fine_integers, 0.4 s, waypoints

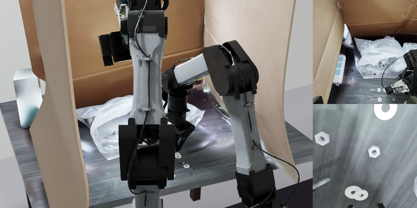R 369 -106 34, 4 0 -100, 97 26 4, 25. L 269 90 424, 84 -2 -54, -3 -100 0, 92. Camera -669 438 844, 79 -37 -49, -42 -91 0
36924,-10557,3407,18954,24702,415,2493,26904,8971,42382,27439,-396,15064,9213

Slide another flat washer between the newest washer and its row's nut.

36775,-11118,2394,18989,24808,176,2492,26903,8979,42390,27404,-414,15129,9220
